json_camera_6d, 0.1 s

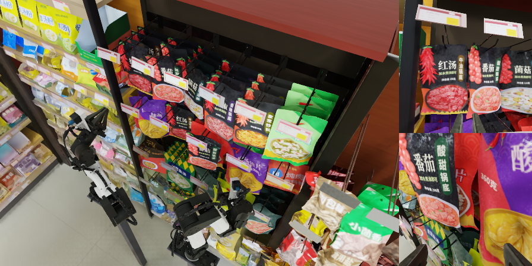R 120 213 1239, -19 -73 65, 98 -9 18, 77. L -366 -86 1118, 55 -83 7, 77 47 -44, 10. Camera 2273, 0 -63 -77
{"right": {"position": [0.120, 0.213, 1.239], "rotation": [0.074, -0.675, -0.734, 0.979, -0.092, 0.183], "gripper": 0.077}, "left": {"position": [-0.366, -0.086, 1.118], "rotation": [-0.336, -0.293, -0.895, 0.765, 0.469, -0.441], "gripper": 0.010}}

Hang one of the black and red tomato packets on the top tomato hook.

{"right": {"position": [0.108, 0.213, 1.241], "rotation": [0.035, -0.648, -0.761, 0.960, -0.190, 0.206], "gripper": 0.076}, "left": {"position": [-0.371, -0.088, 1.115], "rotation": [-0.371, -0.269, -0.889, 0.773, 0.441, -0.456], "gripper": 0.010}}
